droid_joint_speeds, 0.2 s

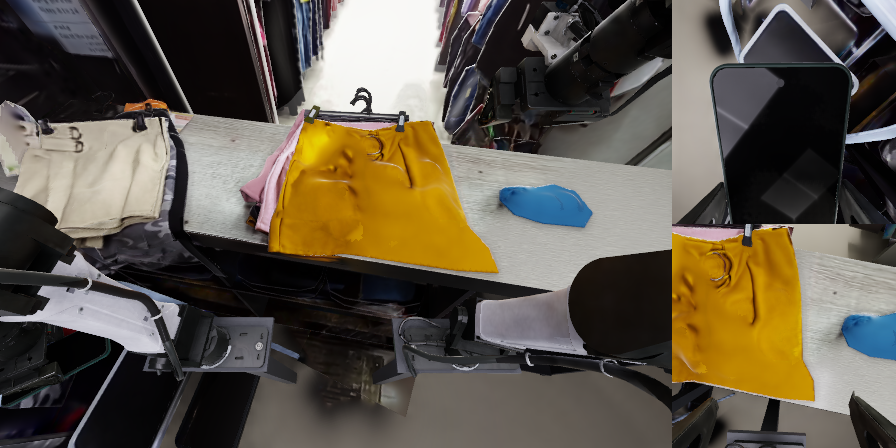R joints -13 78 98 -84 -7 -12, 277 -271 299, 46 2 -89, 2 -100 -1, 92. L joints 89 93 48 -38 -9 -32, -21 509 11, -15 13 -98, 85 52 -6, 78. Camera -79 0 552, 55 0 -84, 1 -100 0

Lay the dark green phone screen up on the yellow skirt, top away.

[0.00, 0.00, 0.00, 0.00, 0.00, 0.00, 0.00, -0.28, -0.64, 0.28, -0.81, 0.05, 0.29, 0.60]
